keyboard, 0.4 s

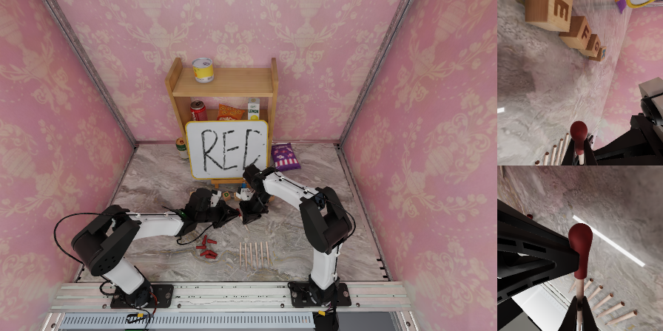R -18 790 358, -41 86 -28, 79 50 36, 5. L -54 796 395, 81 52 29, 46 -85 24, 9. Camera 874, 0 78 63, 100 1 0

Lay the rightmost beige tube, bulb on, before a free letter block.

R> x5 L> s1 z14
